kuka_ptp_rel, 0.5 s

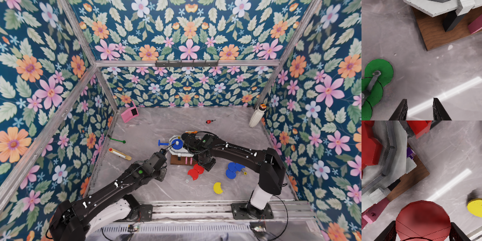R joints 54 100 81 -71 11 97, 212 -69 109, 13 -12 -98, -67 -74 0, 59. L joints -43 54 34 -41 -9 -17, 188 166 92, 45 -20 -87, -41 -91 0, 31. Camera -119 62 883, 64 -1 -77, -1 -100 0

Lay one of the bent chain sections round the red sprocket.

R: PTP_REL {A1 -10.47, A2 0.80, A3 6.20, A4 -2.54, A5 -0.45, A6 -14.64}
R: GRIP(51.9)
L: PTP_REL {A1 -3.54, A2 1.70, A3 0.08, A4 4.62, A5 -1.84, A6 -1.95}
L: GRIP(32.0)
